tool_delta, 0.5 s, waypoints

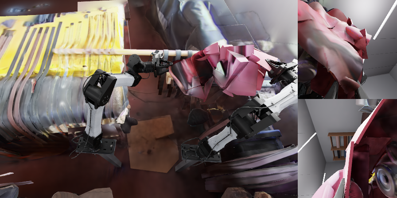R 540 523 501, -38 8 92, 2 100 -7, 8. L 117 617 557, 98 -18 -8, -18 -98 2, 27. Camera 890, 1 86 50, 100 -1 0

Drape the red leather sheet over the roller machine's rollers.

R502525513497498503492 L498488504503499499473
